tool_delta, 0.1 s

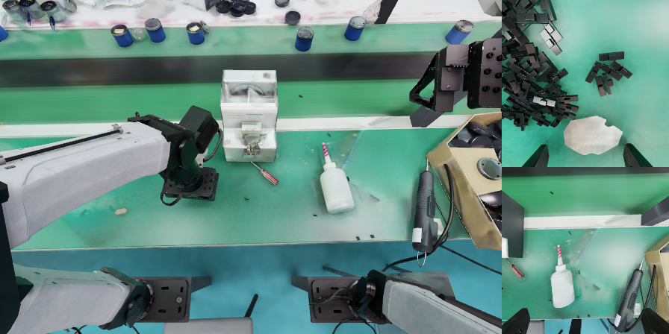R 271 246 214, -1 88 47, 100 1 0, 95. L -131 541 167, -1 100 -3, 100 1 -9, 62. Camera 558, 0 92 40, 100 0 0

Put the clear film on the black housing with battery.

L508504505498503500499
